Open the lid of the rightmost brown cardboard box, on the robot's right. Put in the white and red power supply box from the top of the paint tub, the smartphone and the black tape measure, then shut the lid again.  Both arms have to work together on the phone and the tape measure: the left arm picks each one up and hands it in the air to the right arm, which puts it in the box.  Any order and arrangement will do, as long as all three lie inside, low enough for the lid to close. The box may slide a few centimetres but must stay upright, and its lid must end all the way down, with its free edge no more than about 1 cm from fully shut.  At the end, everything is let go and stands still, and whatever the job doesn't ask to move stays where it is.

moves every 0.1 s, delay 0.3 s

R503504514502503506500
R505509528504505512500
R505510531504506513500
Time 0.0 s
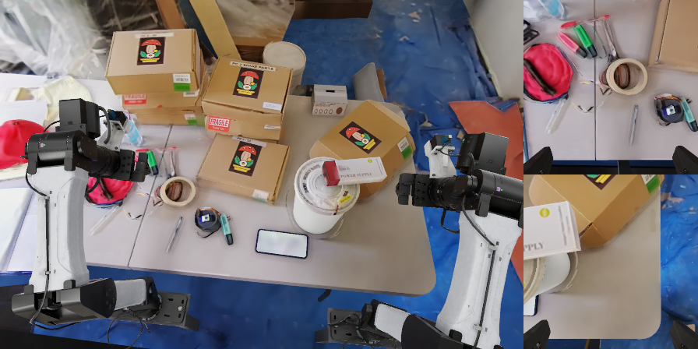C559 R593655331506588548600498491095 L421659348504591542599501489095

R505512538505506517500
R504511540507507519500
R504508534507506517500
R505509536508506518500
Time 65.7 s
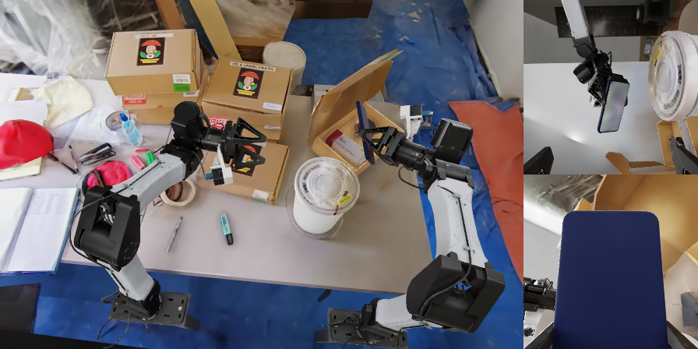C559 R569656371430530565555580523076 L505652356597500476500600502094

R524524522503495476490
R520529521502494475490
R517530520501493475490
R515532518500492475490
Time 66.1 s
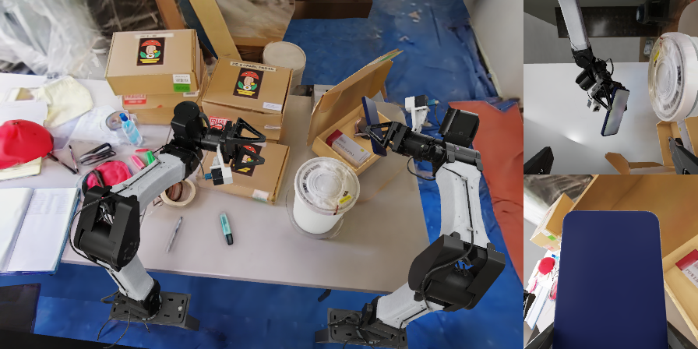C559 R577659379436539566570565529076 L504652356597500476500600502094

R514532517499490476490
R511533515499489476490
R509534512498488477490
R507536509497487477490
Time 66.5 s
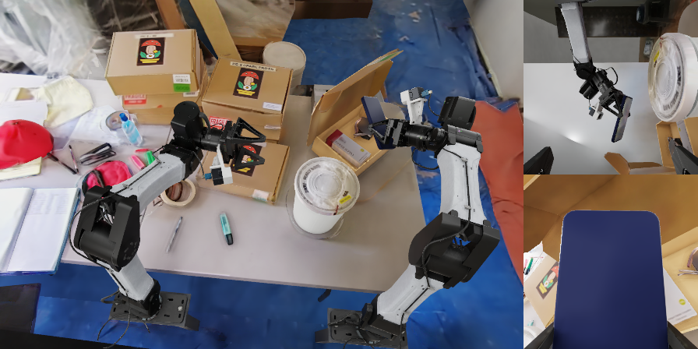C559 R584666388445553564583544535076 L504652356597500476500600501094

R508535508496486478490
R506539509495485478490
R505543508494484479490
R499548509494486483490
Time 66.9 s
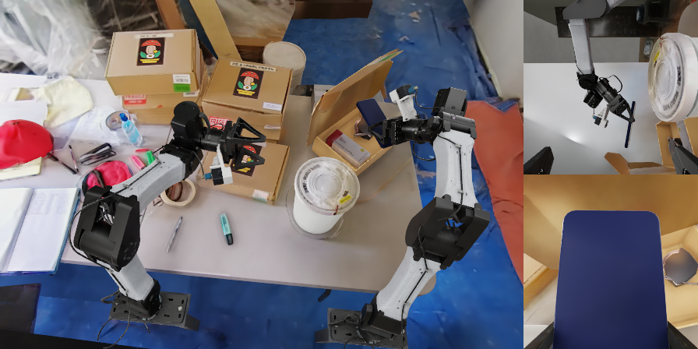C559 R589674394453565560587521545076 L504652356597500476500600501094

R493551509494488487490
R491546509494491491490
R489539510496494494490
R489531511498496497490
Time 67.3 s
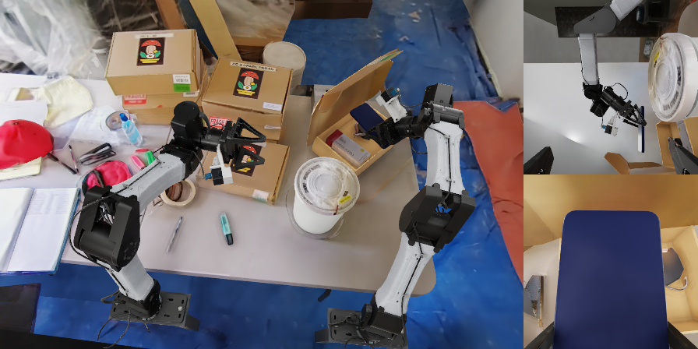C559 R591686400460575553582503557076 L504652356597500476500600501094

R490524509
R492520506
R492522504497500501490
R492524502496500501490
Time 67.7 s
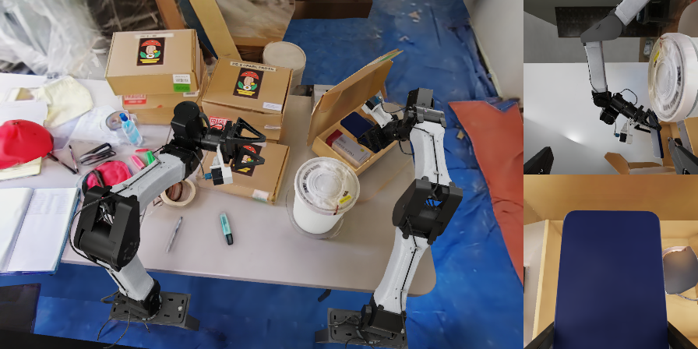C559 R588696403463579548578498562076 L504652356597500476500600501094

R491525500495500502490
R491524499495500502490
R492523498495500503490
R492523498495500503490
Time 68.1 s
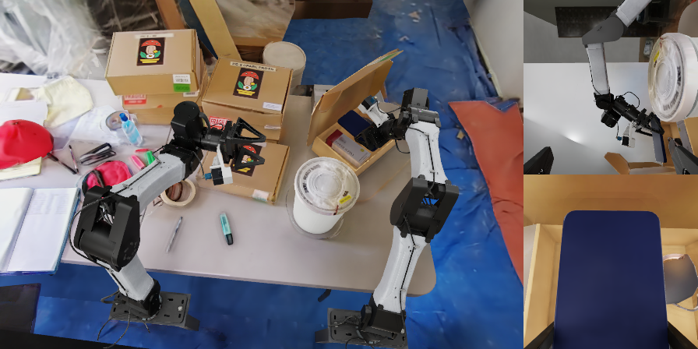C559 R587698406464579550577495563076 L504652356597500476500600501094

R492523499495501503490
R492522498495501503490
R492520496495501503490
R493518495494501503490
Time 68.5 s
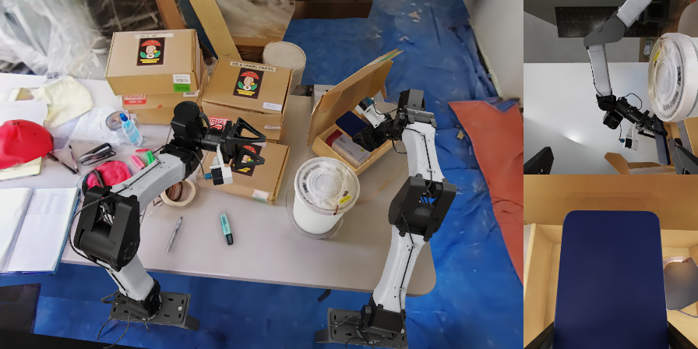C559 R586701408464579550577494564076 L504652356597500476500600501094

R495516495494501503490
R495514495495501504490
R495513495495501504490
R495510495496501503490
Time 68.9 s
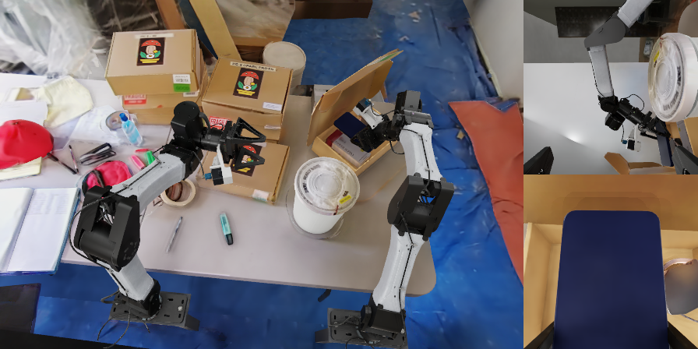C559 R585703408465579550577494564076 L504652356597500476500600501094

R495508495496500503490
R495507496497500502490
R497503497
R498501498
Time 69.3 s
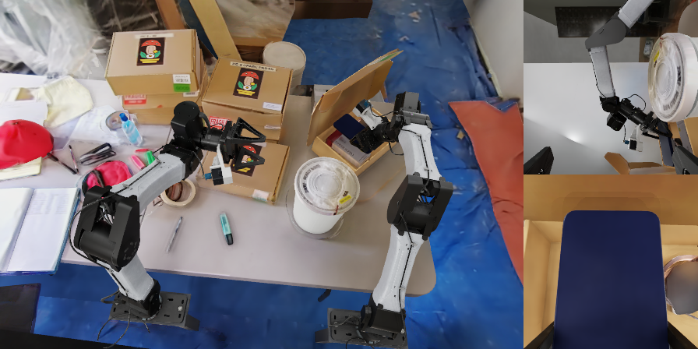C559 R585705408464580548577497563076 L504652356597500476500600501094

R498499499
R499498499
R499498499
R499498499
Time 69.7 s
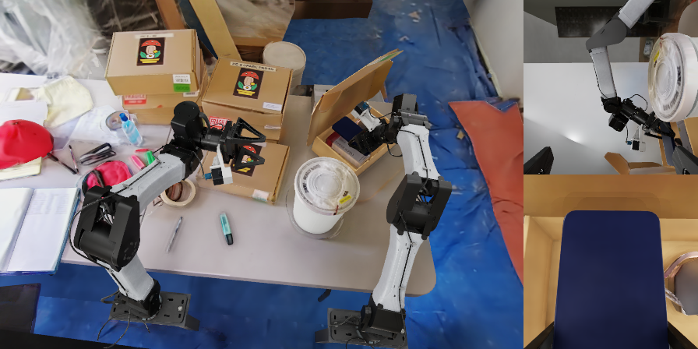C559 R584706407464581546578499563076 L504652356597500476500600501094

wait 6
R499510501
R497520501
R497525502
R497516506502500499490
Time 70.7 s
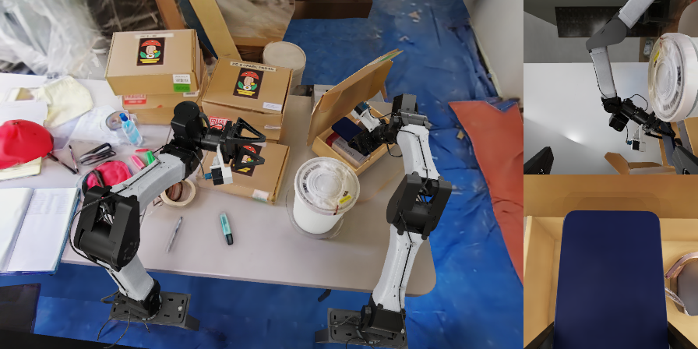C559 R584707407463581546577500563076 L504652356597500476500600501094

R500508510504500499490
R501506511505500498490
R502511508503501499490
R502514506
